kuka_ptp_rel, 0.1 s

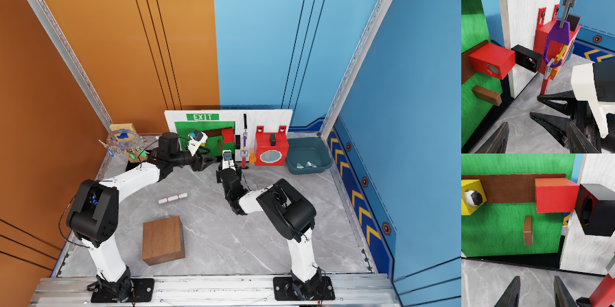R joints 39 115 55 48 31 8, 458 -46 130, 97 13 -19, 13 -99 -1, 35. L joints -22 107 74 6 40 9, 441 15 199, 39 -85 -35, -87 -47 15, 61. Camera -123 -69 888, 64 0 -77, -1 -100 -1

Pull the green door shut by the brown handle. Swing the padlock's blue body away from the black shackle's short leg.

R: PTP_REL {A1 -0.65, A2 1.98, A3 2.75, A4 -0.54, A5 -0.66, A6 -0.10}
R: GRIP(35.4)
L: PTP_REL {A1 0.49, A2 -2.24, A3 -3.14, A4 0.39, A5 -2.17, A6 -1.59}
L: GRIP(61.8)
